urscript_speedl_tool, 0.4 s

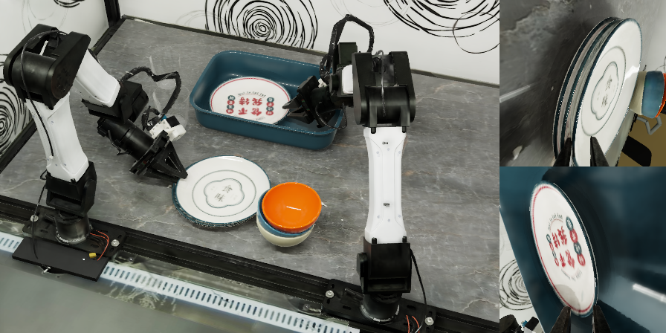R 97 1033 1243, -68 62 40, 51 79 -34, 18. L -145 1045 1042, 77 59 -26, 55 -81 -19, 16. Camera 1089, 0 70 71, 100 0 0

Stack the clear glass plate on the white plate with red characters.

speedl(in_tool([0.001, -0.006, -0.004, 0.00, 0.00, 0.00]), a=5) # right
rq_move(203) # right
speedl(in_tool([0.000, 0.001, 0.015, 0.00, 0.00, 0.00]), a=5) # left
rq_move(210) # left
